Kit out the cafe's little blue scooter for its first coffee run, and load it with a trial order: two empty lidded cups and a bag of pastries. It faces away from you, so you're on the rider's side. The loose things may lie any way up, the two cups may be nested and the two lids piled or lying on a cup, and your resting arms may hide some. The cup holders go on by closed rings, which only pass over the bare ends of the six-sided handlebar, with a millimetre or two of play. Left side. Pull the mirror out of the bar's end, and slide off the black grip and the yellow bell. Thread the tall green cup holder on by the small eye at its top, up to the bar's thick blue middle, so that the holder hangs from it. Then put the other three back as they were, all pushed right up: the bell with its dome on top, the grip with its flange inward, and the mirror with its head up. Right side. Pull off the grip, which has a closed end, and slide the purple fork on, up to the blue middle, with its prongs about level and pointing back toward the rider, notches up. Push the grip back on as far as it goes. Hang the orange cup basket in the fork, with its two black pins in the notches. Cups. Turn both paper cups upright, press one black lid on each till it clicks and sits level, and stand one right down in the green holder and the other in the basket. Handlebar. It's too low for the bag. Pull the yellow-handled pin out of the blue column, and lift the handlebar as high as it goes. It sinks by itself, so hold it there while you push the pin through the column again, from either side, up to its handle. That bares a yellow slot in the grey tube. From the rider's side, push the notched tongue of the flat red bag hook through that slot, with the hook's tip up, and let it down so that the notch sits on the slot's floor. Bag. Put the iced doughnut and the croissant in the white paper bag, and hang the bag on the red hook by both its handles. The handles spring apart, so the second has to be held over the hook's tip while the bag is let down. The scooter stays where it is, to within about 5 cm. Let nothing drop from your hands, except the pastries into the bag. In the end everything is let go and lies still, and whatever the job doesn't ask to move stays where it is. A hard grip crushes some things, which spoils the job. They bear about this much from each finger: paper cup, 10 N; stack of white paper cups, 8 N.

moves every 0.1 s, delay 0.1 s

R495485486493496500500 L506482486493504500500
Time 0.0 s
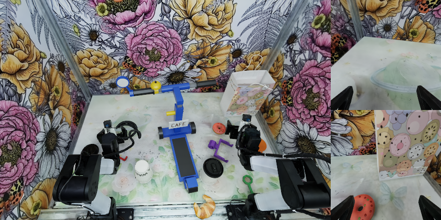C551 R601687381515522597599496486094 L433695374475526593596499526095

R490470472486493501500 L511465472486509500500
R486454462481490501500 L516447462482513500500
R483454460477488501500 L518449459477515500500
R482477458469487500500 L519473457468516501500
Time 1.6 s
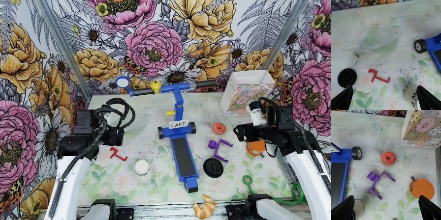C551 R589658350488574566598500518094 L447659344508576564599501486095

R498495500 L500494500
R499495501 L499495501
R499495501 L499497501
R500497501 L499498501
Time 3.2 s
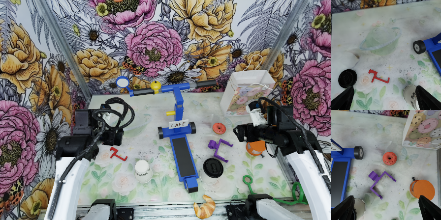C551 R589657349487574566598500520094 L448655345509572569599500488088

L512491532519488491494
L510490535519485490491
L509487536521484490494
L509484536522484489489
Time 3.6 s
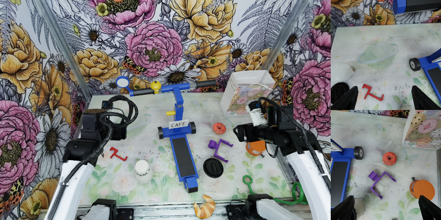C551 R589657349487574566598500520094 L453653354508558581600494495077

L507483536522484489492
L507482536523484489489
L507483536523484489493
L507485535523484489490
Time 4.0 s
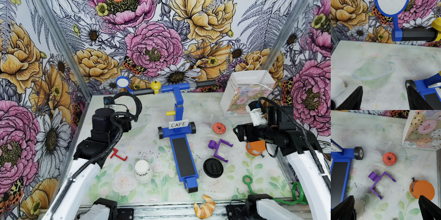C551 R589657350487573567598500520094 L457648363502540592599486504063

L507484534523483488494
L503487524517487491500
L502487521517488491494
L501488518516488491494
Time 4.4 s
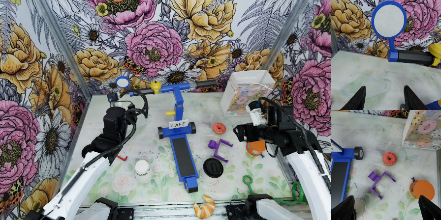C551 R589657350487573567598500520094 L459644372494523597597477511055

L504492518514489492500
L503498513510492494500
L501499510509493495493
L501500508508493495493
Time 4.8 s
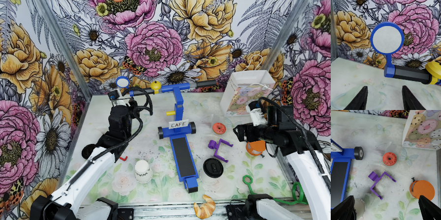C551 R589657350487573567598500520094 L460641377488511599594470515049

L503503509507494496500
L504506509505495496500
L504505508505495496500
L504505507505495496500
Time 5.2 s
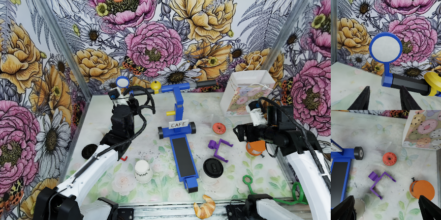C551 R589657350487573567598500520094 L461639380484504599593467517045

L504506506504496496500
L503506504503497497500
L502507501502498498500
L502508500
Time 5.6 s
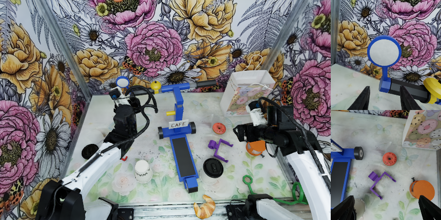C551 R589657350487573567598500520094 L461638382481500598592464517045

L503510500
L503513500
L503513501
L501510501
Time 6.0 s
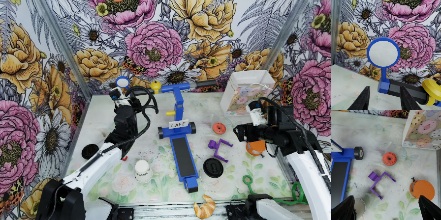C551 R589657350487573567598500520094 L462639382481500598591463518045

L500504500
hold
hold
hold
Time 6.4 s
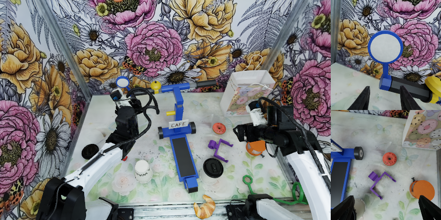C551 R589657350487573567598500520094 L462640382480501598591463518045

L499499510
L498499518499500500500
L497499524
L496492521
L496488517
L497487515
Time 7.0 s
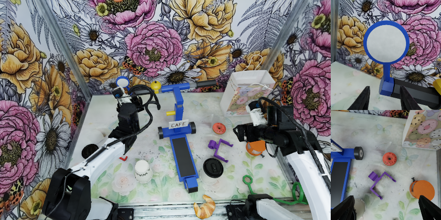C551 R589657350487573567598500520094 L462643387480503598591464520045

L498489515
L497490514
L497490513
L497489513
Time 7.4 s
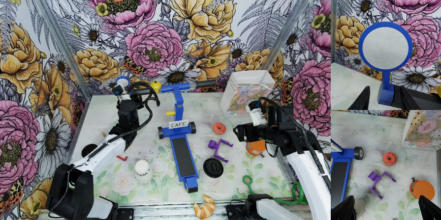C551 R589657350487573567598500520094 L461643391480504598591464520045

L497488513
L498489511503501499500
L498488508503501499500
L498488505503501499500
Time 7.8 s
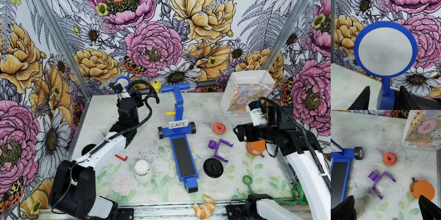C551 R589657350487573567598500520094 L461643393480504598591464520045

L498488504
L498488504
L498488504
L498490504
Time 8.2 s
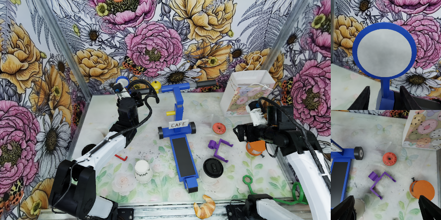C551 R589657350487573567598500520094 L461642394480502598591464519045

L499494502
hold
hold
hold
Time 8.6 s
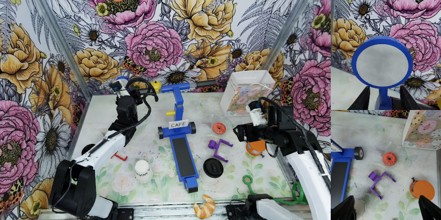C551 R589657350487573567598500520094 L460640394481501598591463518045

L499501501499500500500
L498502502498499500500
L498502502
L499503501
L499505500
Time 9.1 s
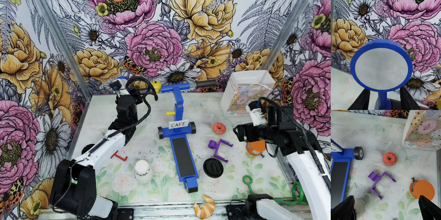C551 R589657350487573567598500520094 L460639395481501598591462518045

L499505500
L499504500
L499503500
hold
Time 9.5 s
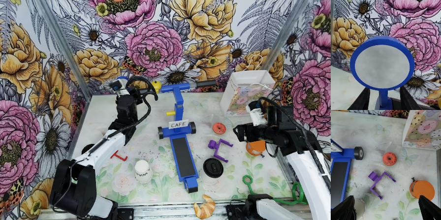C551 R589657350487573567598500520094 L460640395481503598591463519045

hold
hold
L499499500500500500460
L499499500500500500460
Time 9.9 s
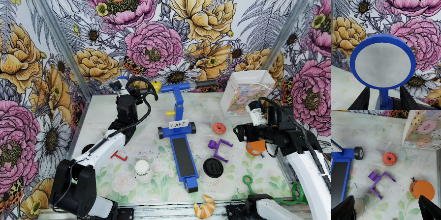C551 R589657350487573567598500520094 L460641395481503598591463519024

L499499500500500500477
L500499500501500500490
L500499500501500500490
L500499500501500500490
L494499499500498500490
L487499499500495500490
L481499498500492501490
L475500497500489501490
L470499496500489501490
L466499496500489501490
L463500495500488502490
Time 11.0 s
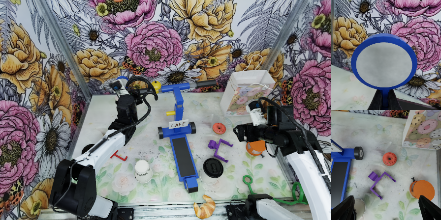C551 R589657350487573567598500520094 L460641395481503598591463519011

L461500494500488502490
L459500493500488501490
L456500493500489501490
L453500492500489501490
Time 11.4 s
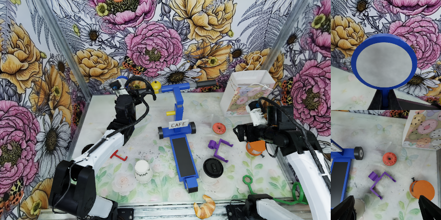C551 R589657350487573567598500520094 L460641395485503599592463515011

L452500491500489501490
L452500491500487501490
L452500491500485501490
L452500491500483501490
